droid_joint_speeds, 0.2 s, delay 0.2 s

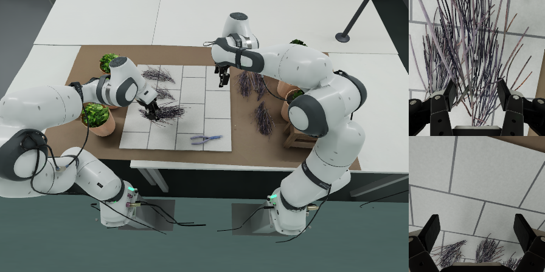R joints 22 12 8 -104 9 119 102, 521 -60 158, -4 16 -99, -97 -26 0, 87. L joints -40 -27 13 -156 -10 134 67, 346 234 100, -3 -23 -97, -99 -12 6, 58. Camera -239 -29 1036, 45 2 -89, 5 -100 0

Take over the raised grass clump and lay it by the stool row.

[0.00, -0.02, 0.00, -0.03, 0.00, 0.03, -0.01, 0.01, -0.08, 0.30, -0.02, 0.30, -0.10, 0.01, -0.07, 0.80]
